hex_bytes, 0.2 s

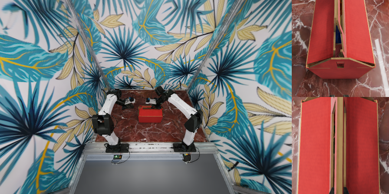R 71 672 412, -51 86 -1, 1 2 100, 6. L -115 665 410, 76 65 0, -1 1 -100, 9. Camera 890, 1 78 63, 100 -2 0

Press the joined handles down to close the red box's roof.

7DC7FC8397FF7FC80CFFF800800800800800800E8B
